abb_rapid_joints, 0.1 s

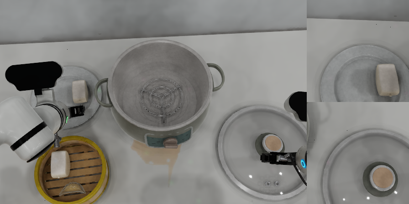R joints 77 63 -21 122 31 -42 -42, 272 -264 112, 27 -6 -96, -22 -98 0, 62. L joints -41 -96 132 78 -26 -57 -58, 467 203 72, 51 0 -86, 0 -100 0, 44. Camera 112 37 796, 44 -5 -90, -12 -99 0
T_ROB_R: MoveAbsJ [76.7,62.7,-20.8,122.5,31.4,-41.6,-41.9], vmax, fine, tool0;
T_ROB_R: g_MoveTo 61.7;
T_ROB_L: MoveAbsJ [-40.6,-95.9,132.0,77.6,-25.8,-57.5,-58.4], vmax, fine, tool0;
T_ROB_L: g_MoveTo 43.7;

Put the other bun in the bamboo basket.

T_ROB_R: g_MoveTo 62.0;
T_ROB_L: MoveAbsJ [-42.1,-96.6,131.3,73.8,-28.0,-55.1,-56.4], vmax, fine, tool0;
T_ROB_L: g_MoveTo 51.6;
